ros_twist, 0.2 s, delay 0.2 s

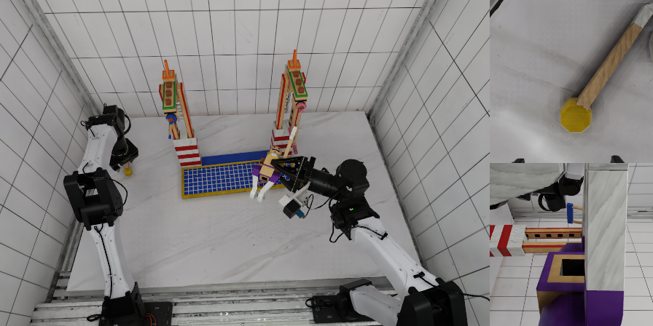R 298 -95 313, 41 91 3, -1 -3 100, 31. L 482 410 72, 8 19 -98, 71 -70 -8, 50. Camera -99 -2 933, 55 -2 -83, -4 -100 0

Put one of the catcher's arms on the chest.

right_twist: {linear: {x: 0.000, y: 0.000, z: 0.000}, angular: {x: 0.00, y: 0.00, z: 0.00}}
right_gripper: {position: 0.000}
left_twist: {linear: {x: 0.003, y: 0.004, z: -0.058}, angular: {x: 0.00, y: 0.01, z: -0.01}}
left_gripper: {position: 0.051}
